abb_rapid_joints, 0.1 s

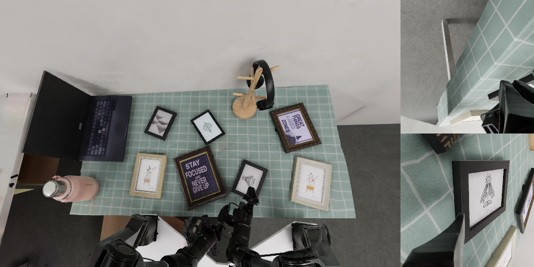R joints 101 110 -36 -55 63 76, 122 -100 79, 74 -22 -64, 59 -25 77, 96. L joints -112 100 -27 88 32 62, 11 5 60, 36 -48 -80, 92 32 22, 5. Camera 153 8 893, 27 10 -96, 4 -100 -9
T_ROB_R: MoveAbsJ [100.6,109.6,-36.5,-54.5,62.8,76.3], vmax, fine, tool0;
T_ROB_R: g_MoveTo 96.4;
T_ROB_L: MoveAbsJ [-112.2,100.1,-26.7,87.8,32.0,62.3], vmax, fine, tool0;
T_ROB_L: g_MoveTo 5.1;

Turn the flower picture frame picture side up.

T_ROB_R: MoveAbsJ [100.2,102.8,-33.7,-54.1,63.1,76.2], vmax, fine, tool0;
T_ROB_R: g_MoveTo 96.9;
T_ROB_L: MoveAbsJ [-114.7,91.0,-24.1,82.9,33.8,63.5], vmax, fine, tool0;
T_ROB_L: g_MoveTo 46.9;
